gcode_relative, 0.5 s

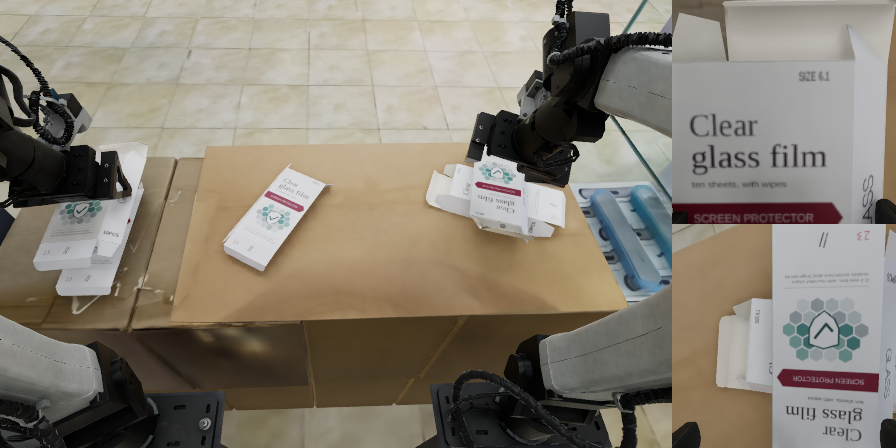R 331 -271 115, 40 4 -92, -28 -95 -16, 94. L 304 340 98, 39 -9 -92, 1 -99 10, 90. Camera -82 4 550, 58 -3 -82, -4 -100 2

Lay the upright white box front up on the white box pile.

T1 G91 G1 X5.1 Y-13.4 Z-18.9 A-4.5 B0.3 C-0.6 S94.0
T2 G91 G1 X0.9 Y13.6 Z-22.4 A3.1 B0.2 C-0.2 S85.4
